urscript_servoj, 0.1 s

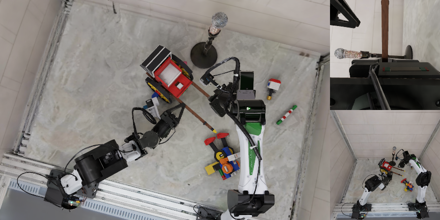R joints 13 119 118 -69 -19 -42, 447 -138 194, 22 39 -89, -87 50 0, 30. L joints -47 127 49 78 -20 -93, 397 -43 115, 88 -47 0, -3 -5 -100, 10. Camera 236 -15 1139, 13 3 -99, 24 -97 0
servoj([0.2305, 2.0756, 2.0553, -1.2095, -0.3400, -0.7410]) # right
rq_move(169) # right
servoj([-0.8215, 2.2220, 0.8629, 1.3662, -0.3454, -1.6146]) # left
rq_move(227) # left

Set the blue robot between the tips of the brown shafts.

rq_move(171) # right
servoj([-0.8323, 2.2260, 0.8622, 1.3751, -0.3615, -1.6114]) # left
rq_move(255) # left
